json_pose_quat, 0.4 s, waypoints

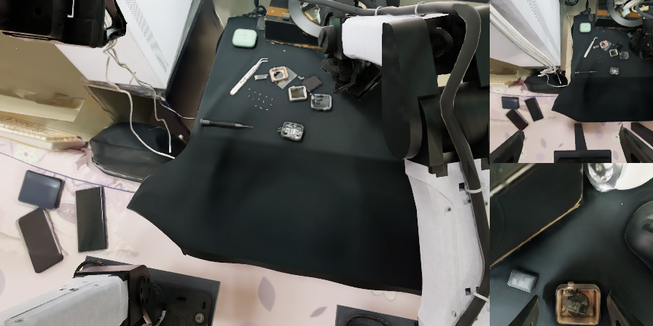R 515 -90 20, 34 -25 -91, -63 -78 -2, 64. L 269 243 426, 45 -1 -89, -2 -100 0, 92. Camera 60 6 681, 32 15 -94, 18 -98 -9
{"right": {"position": [0.515, -0.090, 0.020], "rotation": [0.065, 0.920, -0.327, 0.205], "gripper": 0.064}, "left": {"position": [0.269, 0.243, 0.426], "rotation": [0.002, 0.973, -0.008, 0.231], "gripper": 0.092}}

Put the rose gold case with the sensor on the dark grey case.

{"right": {"position": [0.512, -0.090, 0.018], "rotation": [0.067, 0.921, -0.327, 0.200]}}
